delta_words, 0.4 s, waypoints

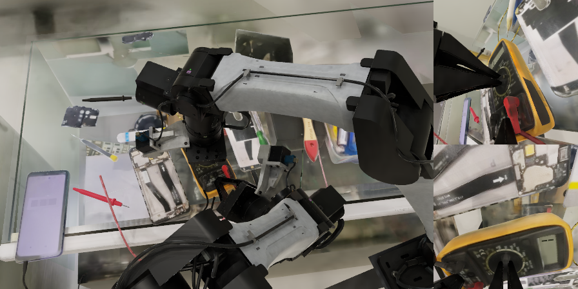R -21 691 308, 0 100 0, -11 0 99, 6. L 8 694 251, -60 43 67, 59 81 1, 0. Camera 740, 0 90 43, 100 0 0

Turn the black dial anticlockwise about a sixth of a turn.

R right 2 down 2 away 1 ccw 2 open 22 L left 2 down 16 near 6 tipnear 4 ccw 1 tipright 2
